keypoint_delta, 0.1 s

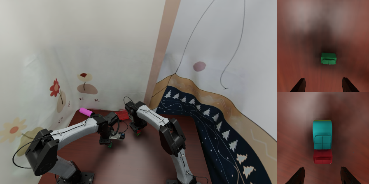R 7 790 396, 4 100 -2, 82 -2 57, 55. L -189 788 320, 2 100 2, -4 2 -100, 55. Camera 865, 0 72 70, 100 -1 0

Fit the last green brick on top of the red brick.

R514473503488500505499501505 L504523498494497488493502497
